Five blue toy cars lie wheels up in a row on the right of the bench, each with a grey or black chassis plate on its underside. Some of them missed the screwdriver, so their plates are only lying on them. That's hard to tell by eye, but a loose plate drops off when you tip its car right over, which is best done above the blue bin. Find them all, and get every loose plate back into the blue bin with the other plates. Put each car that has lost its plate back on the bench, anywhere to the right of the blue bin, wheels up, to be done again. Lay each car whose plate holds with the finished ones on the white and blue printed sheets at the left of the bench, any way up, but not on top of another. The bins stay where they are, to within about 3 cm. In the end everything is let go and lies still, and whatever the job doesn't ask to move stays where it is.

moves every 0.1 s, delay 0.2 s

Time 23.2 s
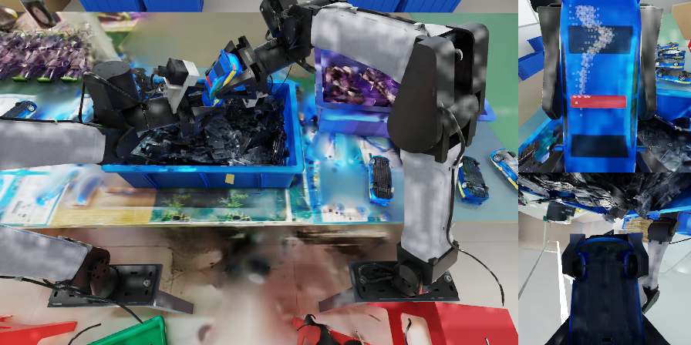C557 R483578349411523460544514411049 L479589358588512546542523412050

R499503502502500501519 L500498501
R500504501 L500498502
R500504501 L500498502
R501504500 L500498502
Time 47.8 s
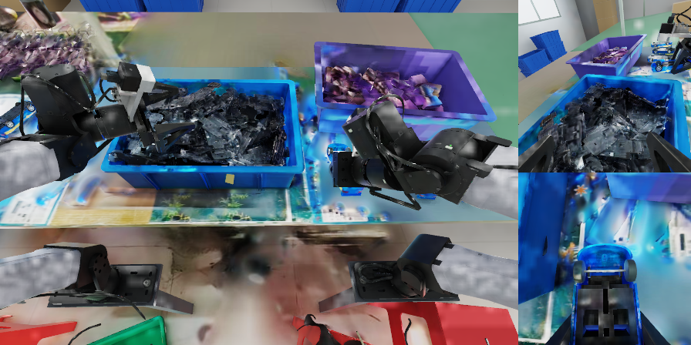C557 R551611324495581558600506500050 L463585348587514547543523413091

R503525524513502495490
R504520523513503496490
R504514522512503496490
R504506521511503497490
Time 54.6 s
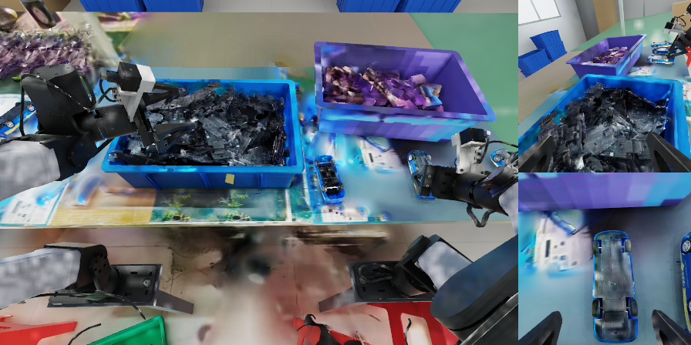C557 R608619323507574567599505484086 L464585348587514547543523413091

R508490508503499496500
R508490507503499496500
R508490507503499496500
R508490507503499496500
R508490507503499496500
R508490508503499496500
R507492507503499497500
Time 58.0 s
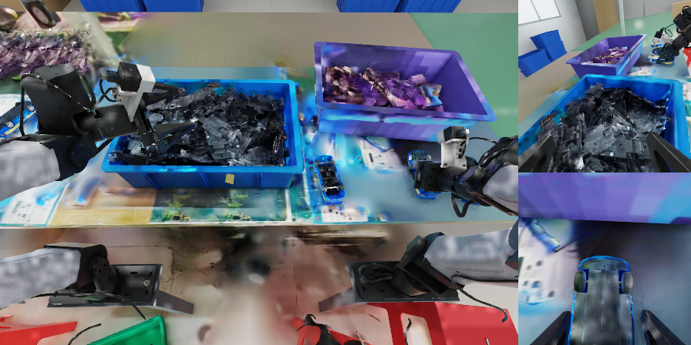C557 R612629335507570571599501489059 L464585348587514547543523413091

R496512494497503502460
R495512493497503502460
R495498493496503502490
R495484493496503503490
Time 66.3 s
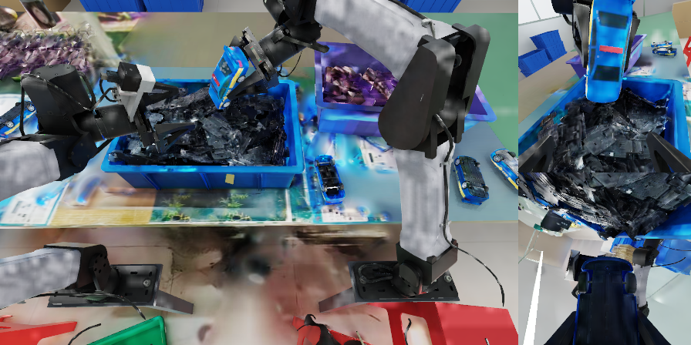C557 R488577350417541463551531420050 L464585348587514547543523413091

R493497497483502506490
R492492496484502507490
R492493495483502507490
R495489493488501506490
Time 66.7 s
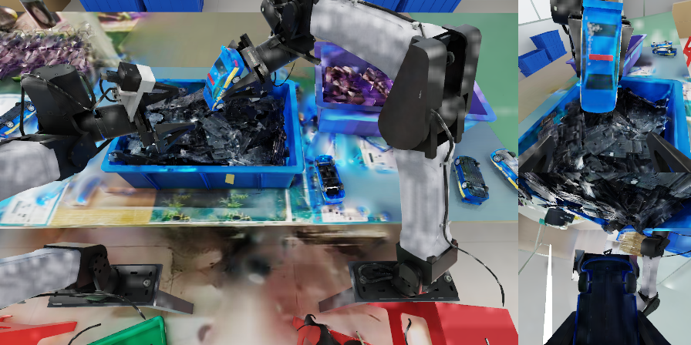C557 R485580351414531461547524415050 L464585348587514547543523413091

R498483492492500505490
R500481491495499503490
R501485490495499502490
R502489489495499501490
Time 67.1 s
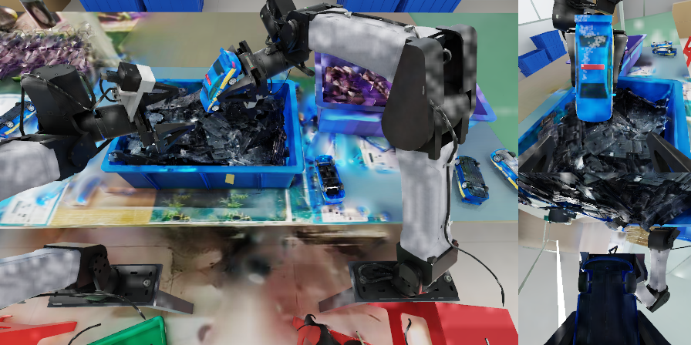C557 R483581352411524461544519412050 L464585348587514547543523413091

R502489489495499500490
R502491488495498500490
R502491488495498500490
R503491488495498500490
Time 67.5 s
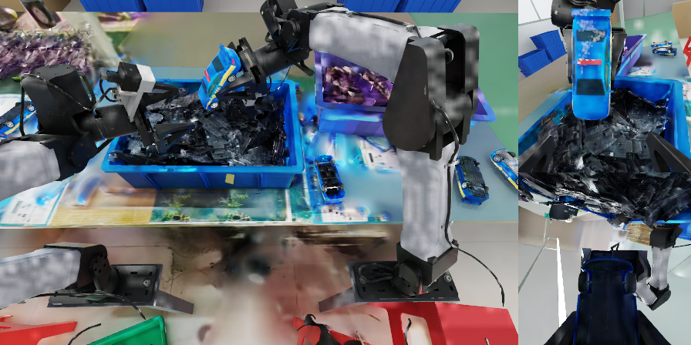C557 R483580352411523461544520412050 L464585348587514547543523413091

R503491488495499499490
R502492488495499499490
R502492488495499499490
R503492488495499499490
R503492489495499499490
R503492489495499499490
R502492488495499499490
R502492488495499499490
R502492488495499499490
R503492489495499499490
R503492489495499499490
R503493490496499499490
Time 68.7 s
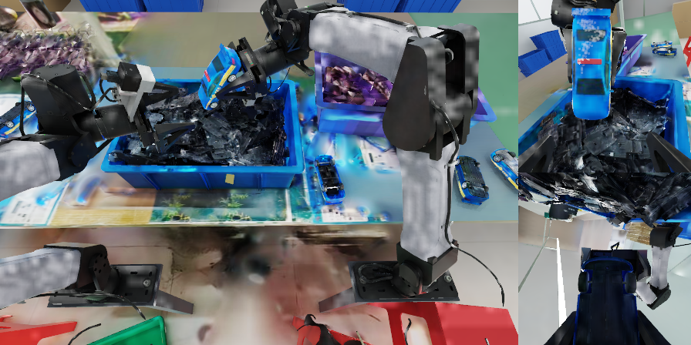C557 R483580352411522461544519412050 L464585348587514547543523413091

R503495490495499499490
R503496491495499499490
R503496491495499499490
R503496491495499499490
R501498495497499499490 L511499508501500500500
R500499499499500500490 L521498515502500501500
R500500499 L520497516
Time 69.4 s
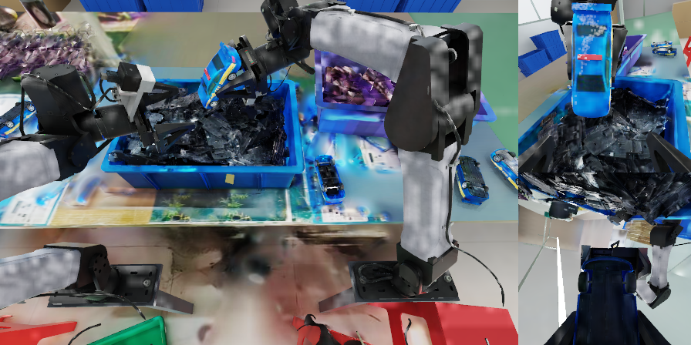C557 R483579352411522461544520412050 L464585348587514546543523413091

L516488521505498500500
L513483522508497499500
L514482522508497499500
L514484519507498499500
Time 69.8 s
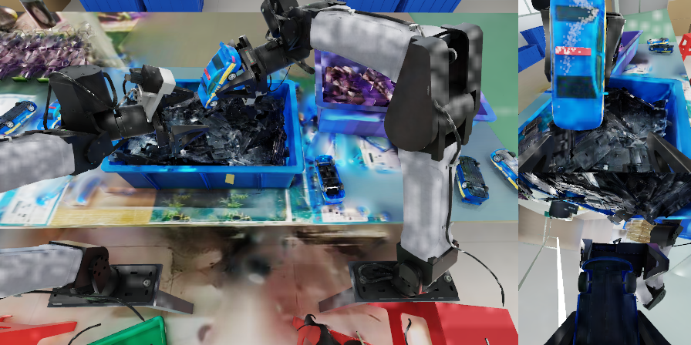C557 R483579352411522461544520412050 L471589350588517543540521411091

L510483517507498499500
L507484515506497498500
L506485513506498498500
R501498499 L507486513506498498500
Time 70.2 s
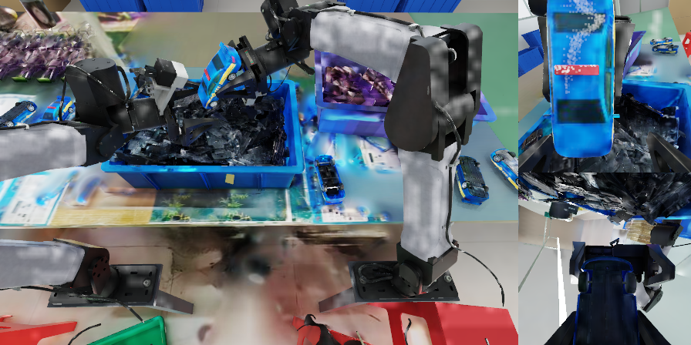C557 R483579352411522461544519412050 L475588354588517544540523411091

R501498500 L507485513506498499500
R500498499 L508485513506498499500
L506484512506498498500
L504486511505498498500
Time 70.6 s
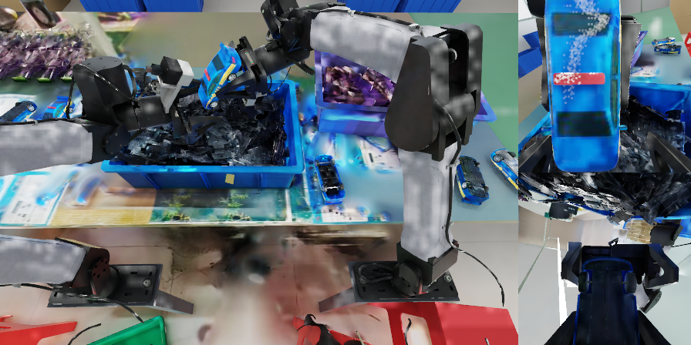C557 R483579352411522461543519412050 L477588356588517544540524411091

L502487509504498498500
L501486508505499498500
L501486508505499498500
L501486507505499498500
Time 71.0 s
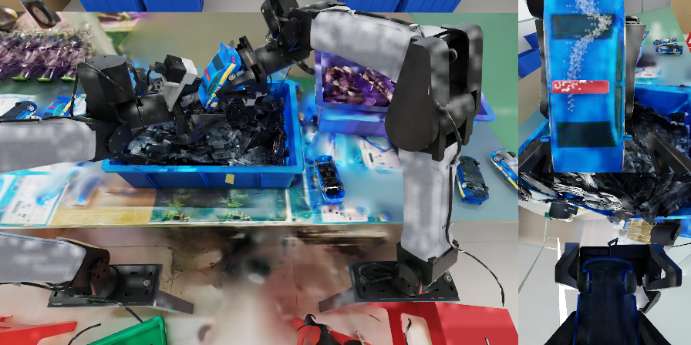C557 R483579352411522461543519412050 L478588357588516545540524412091

L501486507505499499500
L501486507505499499500
L501486507505499498500
L501487506504499499500
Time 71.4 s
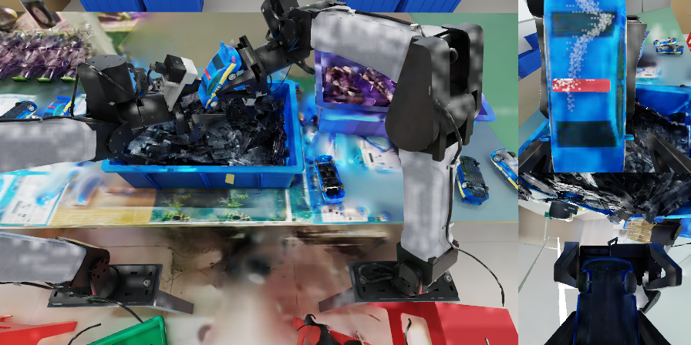C557 R483579352411522461543519412050 L478588357588516545540525412091

L501487506504499499500
L501487506504499499500
L501488506504499499500
L501488506504499499500
L500490505503499499500
L500492504503499499500
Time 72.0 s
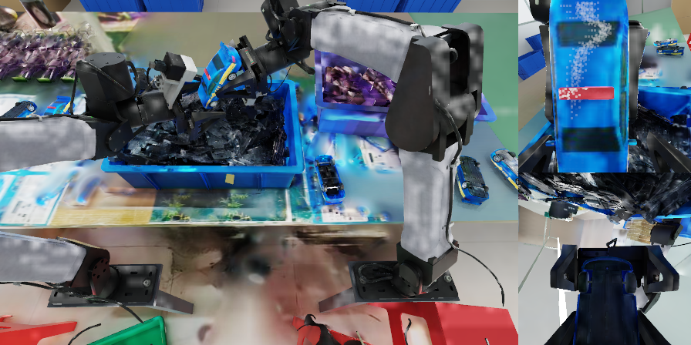C557 R483579352411522461543519412050 L478586357588515545540526412091

L500493504
L500493504
L500493504
L500493504
L500493504
L500493504
L500494503
L500496502
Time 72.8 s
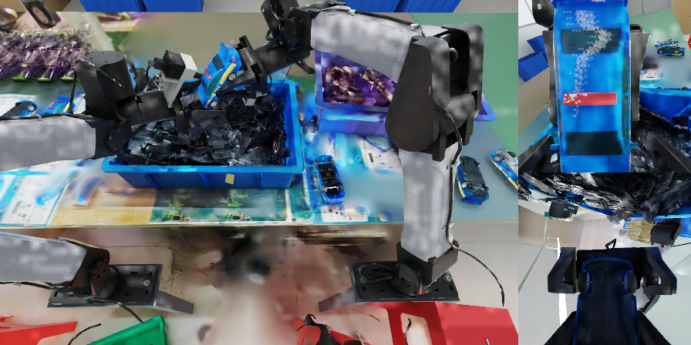C557 R483579352411522461543519412050 L478585358588514545541527413091

L500498501
L500499501
L500499501500500500460
L500499501500500500460
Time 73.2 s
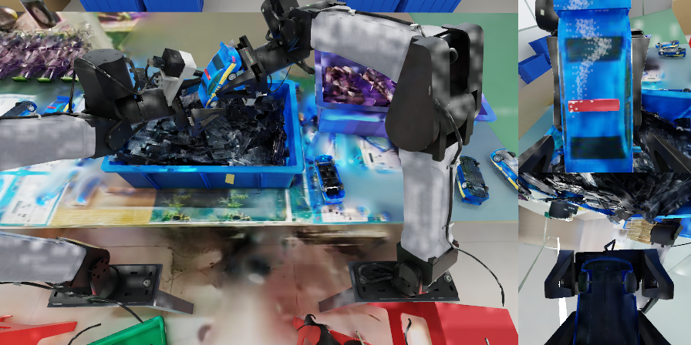C557 R483579352411522461543519412050 L478584358588513546541528413091

L500499501500500500460
L500499501500500500460
L500499501500500500460
L500500501500500500460
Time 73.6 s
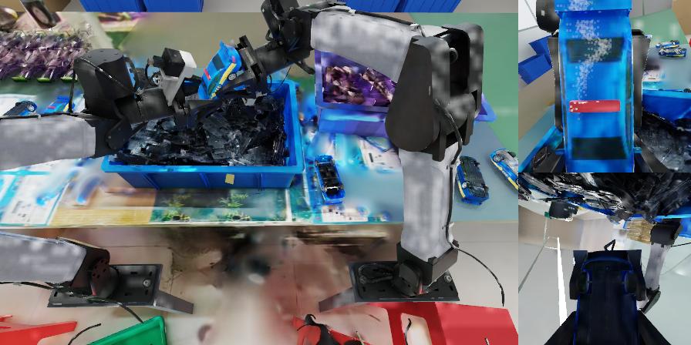C557 R483579352411522461543519412050 L478584358588513546541528413051

L500499501500500500460
R500500501501500500521
R500500501501500500521
R500500500500500500519
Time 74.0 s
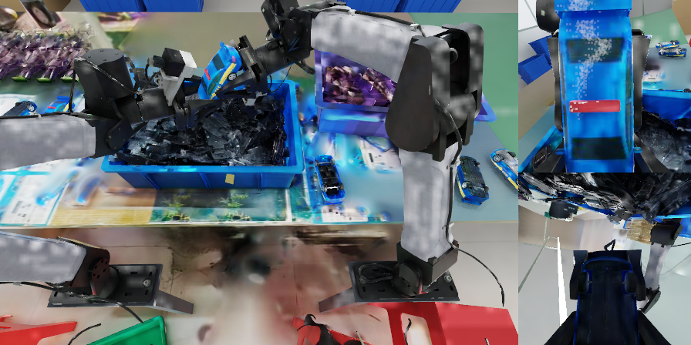C557 R483579352411522461543519412051 L478584358588513546541528413051

hold
hold
hold
R515501502503500497516 L487499493499499500490
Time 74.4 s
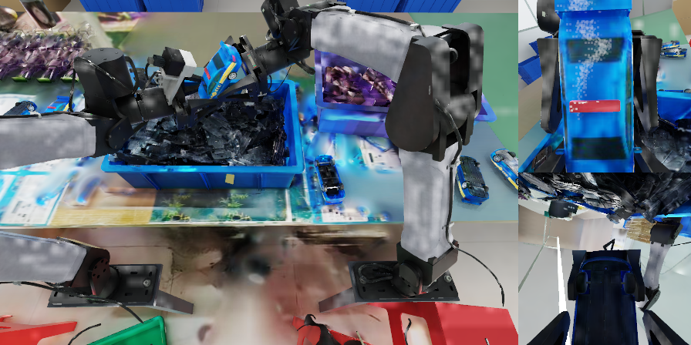C557 R483579352411521460544519412070 L478584358588513546541528413051

R530500503506500495516 L473497487
R530500502505499494508 L473497484
R536509497508499489500 L469500478496497499490
R539522488510498483500 L467508476492494498490
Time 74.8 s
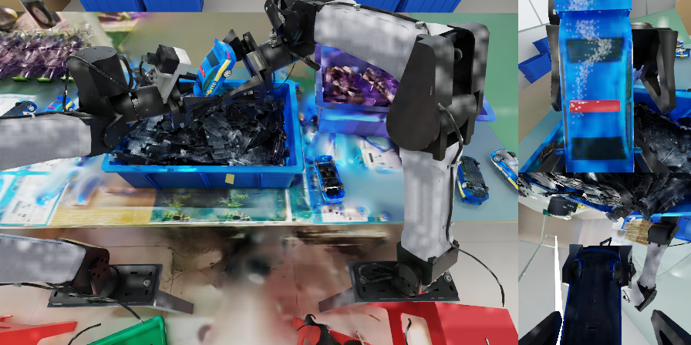C557 R486576352411523461544524414086 L474582359587513548544528415051

R542530480512498478500 L462514477487488497490
R546526477515497476500 L462515480484485496490
R549521474518496476500 L464517482481482495490
R550520475519496476500 L462520486480480495490
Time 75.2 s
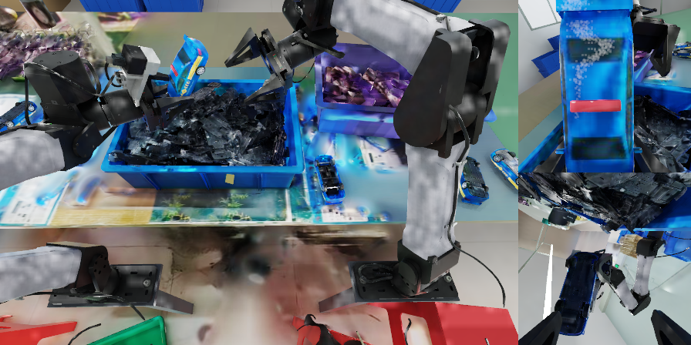C557 R496578350414536464547530417086 L462580355581512557553526419051

R550525476518496475500 L460524488478478495490
R551527478517496474500 L459526489478477495490
R551528480517496474500 L460527489477476494490
R552527481518497474500 L460528488478476494490
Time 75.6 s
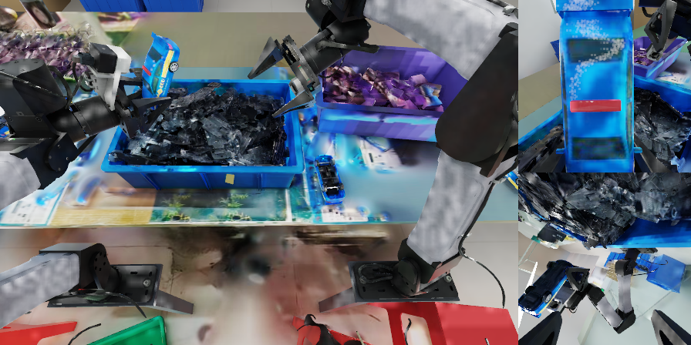C557 R509578342423558472555537425086 L450580352569516571569514429051

R553526482517497475500 L459528488478476494490
R553524486518497475500 L459527488478476494490
R553524492517497477500 L459524487479476494490
R554524497516497478500 L460518487481477494490
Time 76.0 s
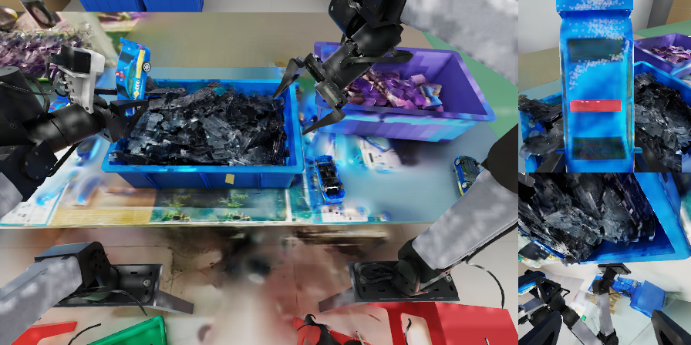C557 R522581334436575483564539434086 L436584350551525582585500447051

R555524500514497479500 L460512488483477494490
R555522502514496480500 L461510488484477495490
R555521502513496481500 L462510487484477495490
R555520502513496481500 L462511486484477495490
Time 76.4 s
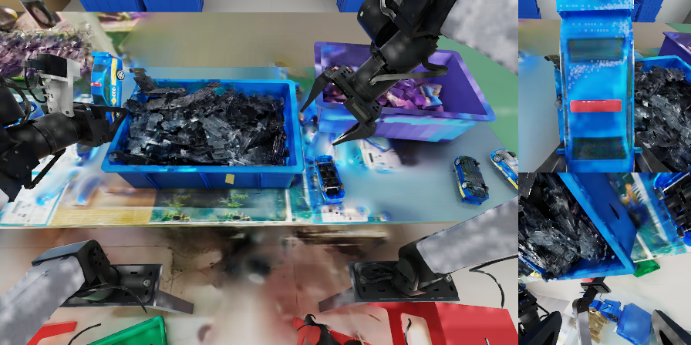C557 R536585331449586495570538440086 L423589347531538587595488471050

R555519502513495481500 L461512487484476495490
R554518502513495481500 L461514488484476494490
R554517502513495481500 L460518491484477494490
R554517502513495482500 L459522494484476494490
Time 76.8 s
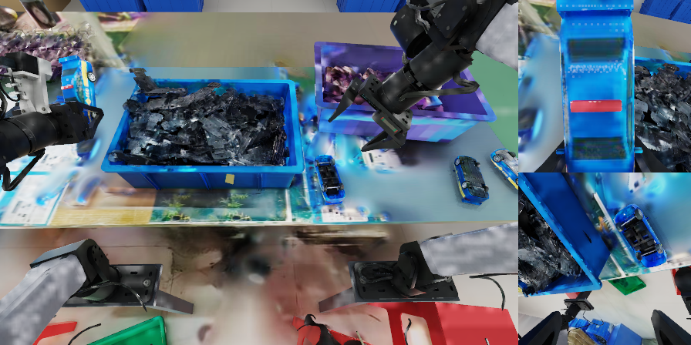C557 R551588329460591505575536445086 L410590344512549586598483496050

R555517502513495481500 L459524497484477494490
R555516503512494481500 L460523499485477495490
R554515503512494481500 L459520500486477496490
R554515503512494481500 L459519501487476497490
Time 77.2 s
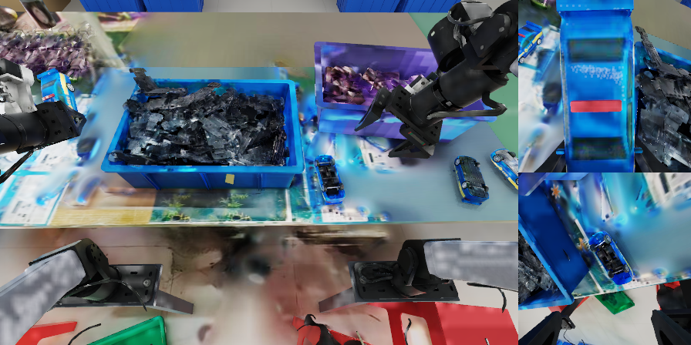C557 R565591327470594517579535450086 L397597343496563577595478523050

R554515502511494481500 L458519501487476497490
R554514503511494481500 L457520500487475497490
R554513504511493481500 L456520499487475497490
R554513503511493481500 L457520498487475497490
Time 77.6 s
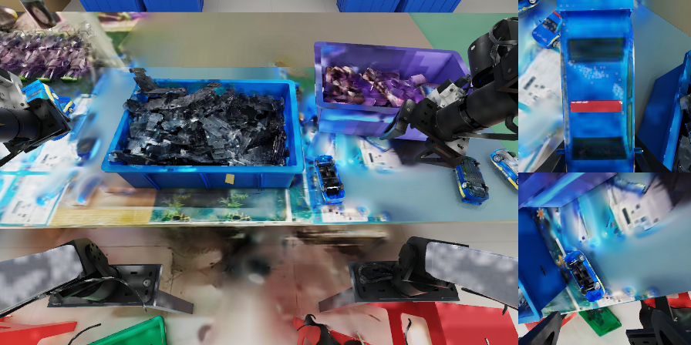C557 R579595326481594529584531455086 L385604345483574565587480546050

R554512503511493481500 L458521498486475496490
R553511503511493481500 L459521497486475496490
R552510503511492481500 L459522495485475496490
R551509504512492482500 L460523493485475496490
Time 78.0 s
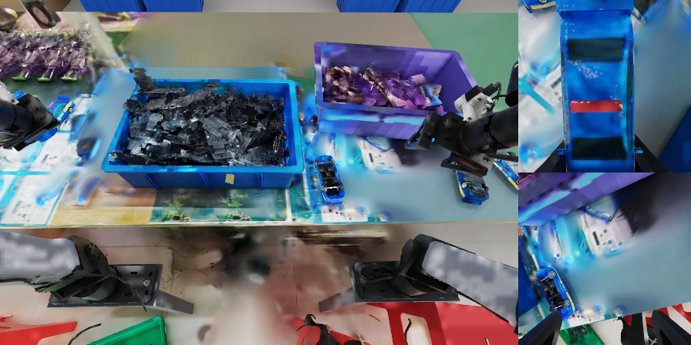C557 R594598324493591540588524458086 L372609347472582550573484567050

R550508505512492483500 L461524491484475496490
R550508505513492483500 L462526490484476496490
R550508506513491483500 L470532488485480496490
R550510506512491484500 L477539485487484497490
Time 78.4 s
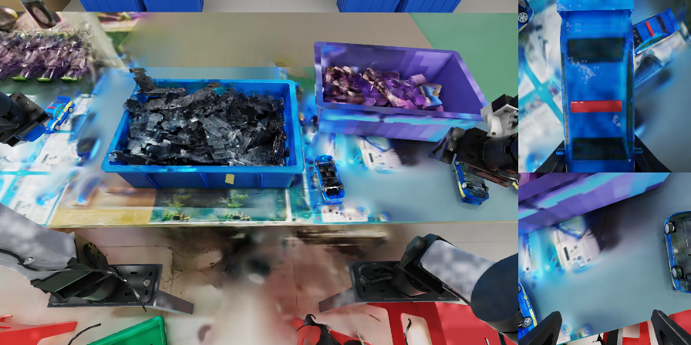C557 R608602322505587550591517462086 L359615350465588533555491583050

R549510507511491484500 L483542483489487497490
R545517506509492486500 L487541485491491498490
R540520505507493488500 L489535489495494500490
R534521505506494491500 L491529492497496501490
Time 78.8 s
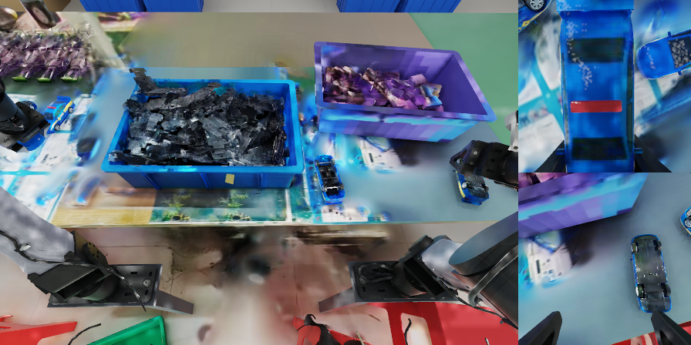C557 R622605321513579560593511466086 L352626348465592518543498590050

R530517505504495492500 L493526492498497501490
R523512505503496493500 L496524490497498500490
R520511504502497494500 L498524488496498500490
R517513502501498495500 L499521487496498500490
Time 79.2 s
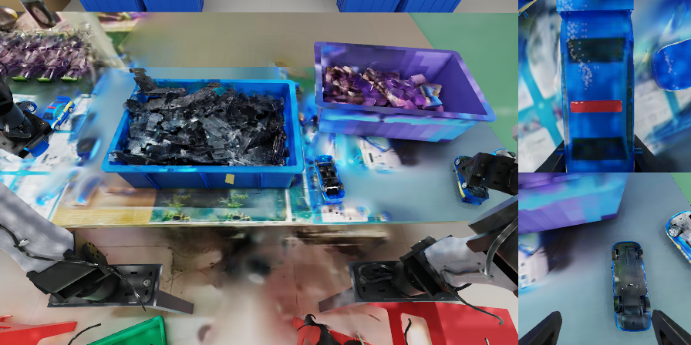C557 R630611321515575565595507469086 L350633349464592517540499591050

R516515500500499497500 L500521487496498500490
R514514499 L500520487496498500490
R513513499500499498500 L500520487496498499490
R513513499 L500519486496498499490
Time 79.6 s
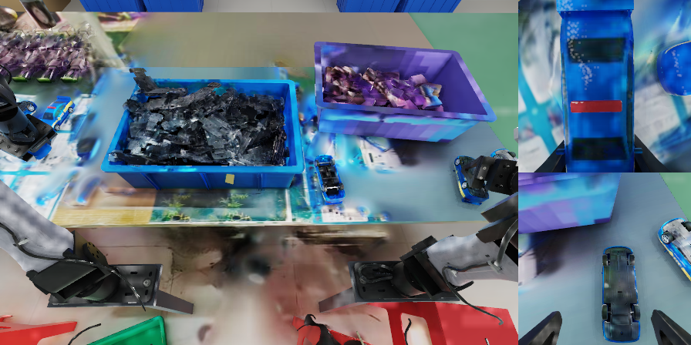C557 R633613322517572567596504471086 L349636349463591518540498592050

R512515499 L500519486495498499490
R510514499 L501519486495498499490
R508512499 L502517486495498499490
R506510499 L502515485495498499490
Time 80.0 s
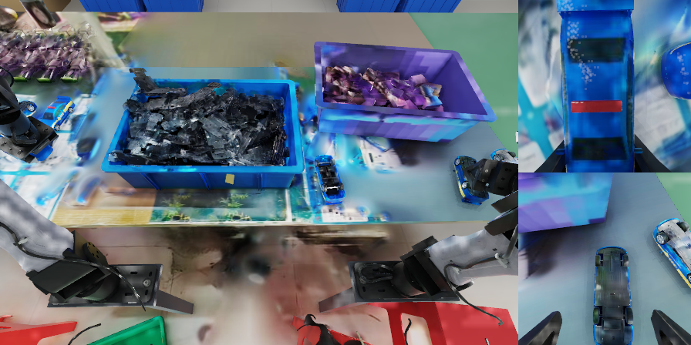C557 R636614322518571568596504471086 L349637350463591518540498592050

R505509499 L502513485495499499490
R505509498 L502513485495499499490
R505510498 L502513485495498499490
R504510498 L502513485495498499490
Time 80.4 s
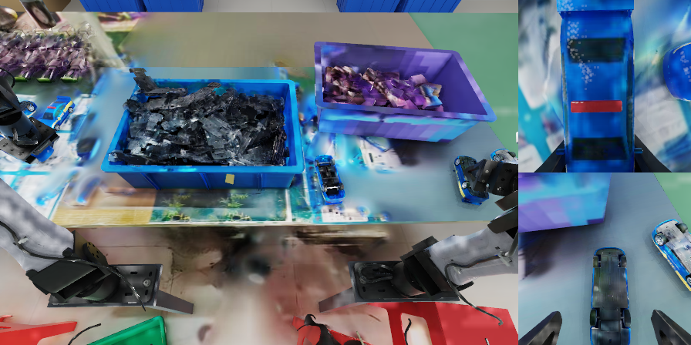C557 R637615322518571568596503472086 L349638350463591518540498592050

R504510498 L502513485495498499490
R504510498 L502513485495498499490
R504510498 L502514485495498499490
R504510498 L502512487496499499490
R504508498 L503510489496499498490
R503505499 L504510489496499498490
R502502499 L504510489496499498490
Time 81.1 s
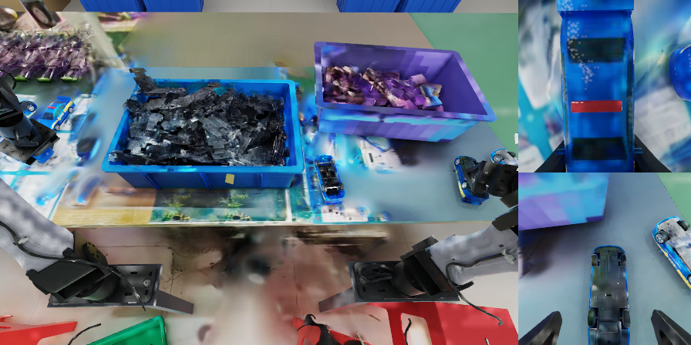C557 R637616322517572568596503472086 L348639349462591517539499592050

L504510489496499498490
L504510489496499497490
L504510489496499497490
L505510489496500497490
L505510489496500497490
L505510489496499497490
L505510489496499497490
L505510489496499497490
L505510489496499497490
L505510489496499497490
L504510489496500497490
R502510504500501499500 L502505495498500499490
R503519509500502499500 L500500500500500500490
R503528514 L500500500500500500520
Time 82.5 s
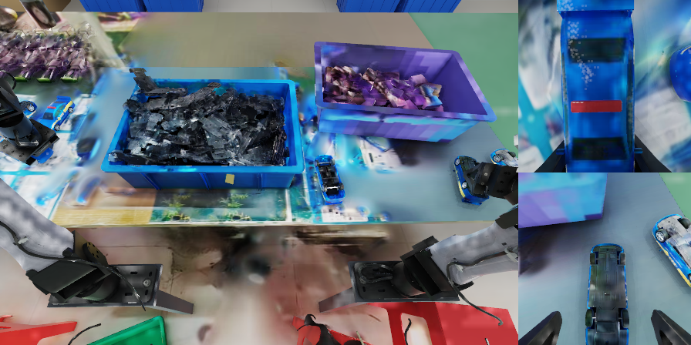C557 R638617322517572567596503472086 L348639349461591517539499592050

R505528519501503499500 L500500499500500500520
R508522520502504498500 L500500499500500500518
R511517520503504497500
R511509517503504497500
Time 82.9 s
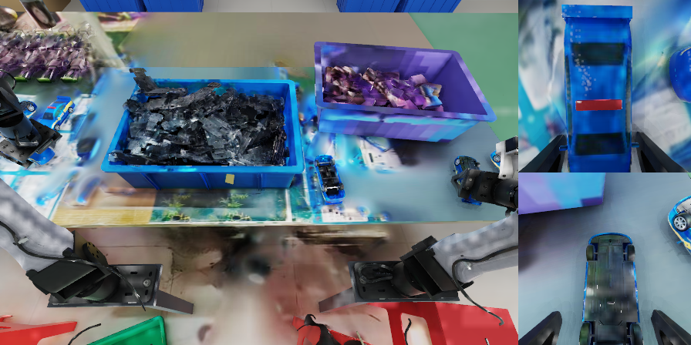C557 R637628324516574566596504472086 L348639349461591517539499592069

R510506514503503498500
R506501510502502498460
R504499507502502499460
R501497505501502500460
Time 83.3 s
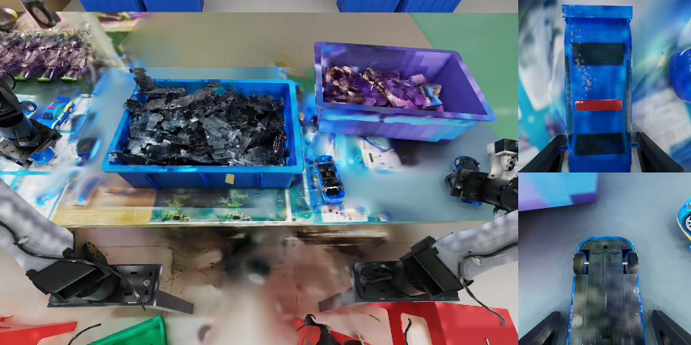C557 R639633328519573566595502470076 L348639349461591517539499592069

R500498504501501501460
R499498504501501501460
R499498505501501501460
R499484505 L505488498
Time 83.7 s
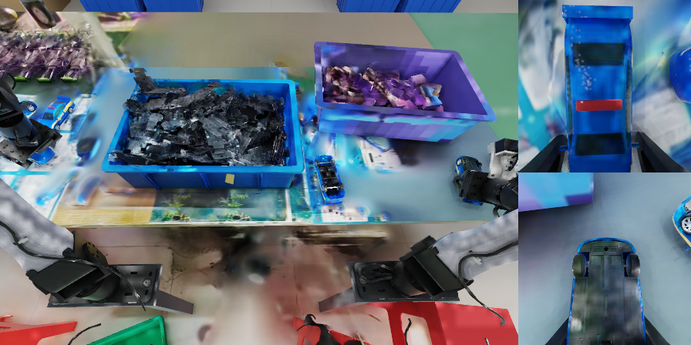C557 R640633328520572566595501469049 L348639349461590517539499592069

R499470505 L508475496
R498451504 L513458494
R498434505 L516441493
R491430502 L513436498
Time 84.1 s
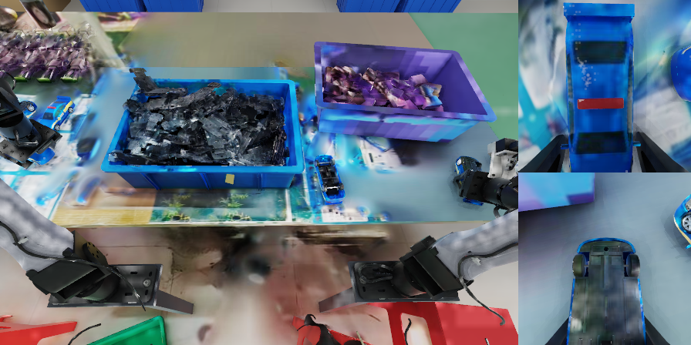C557 R640631328520573565595501469049 L349638348462591516539500592069

R480435497500500504490 L509438502503500502500
R476456494499501506490 L507456504
R479472494498501507490 L508471502
R483484496498501507490 L507479503
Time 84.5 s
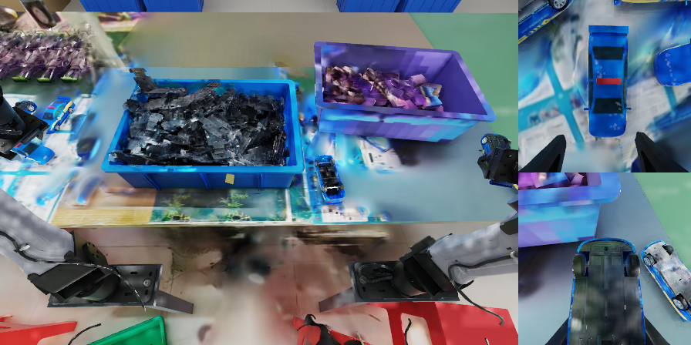C557 R640610329524569568595497469049 L350625346462591516537499593069

R488485498499501505490 L505479505
R491480500 L504478507502502502500
R493476501 L503478508503502503500
R494474502 L503477509503502503500
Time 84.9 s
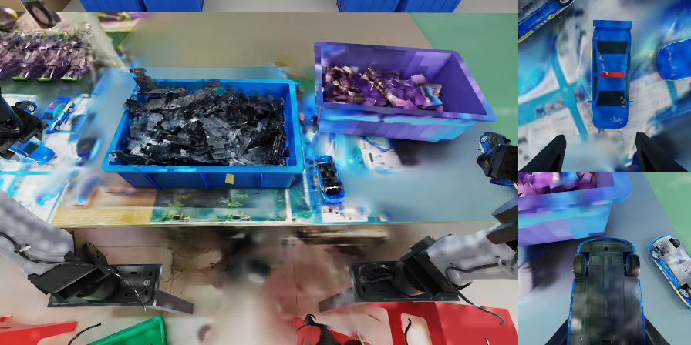C557 R636608327520573566595501469049 L352625344463592514537501593069

R495476503 L502477509503502503500
R496480503 L502477509503502503500
R497483503 L502477509503502503500
R497484503 L502477510503502503500
